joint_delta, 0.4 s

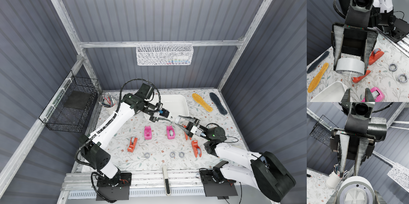R joints 27 66 17 74 -40 -24, 219 -71 309, 33 89 33, 66 -46 59, 42. L joints -35 92 97 -60 53 82, 228 -16 322, -20 -85 -49, -77 44 -45, 19. Camera -121 66 886, 63 0 -77, -2 -100 -1

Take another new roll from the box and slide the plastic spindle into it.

R500500500500500500496 L495388409590367232501
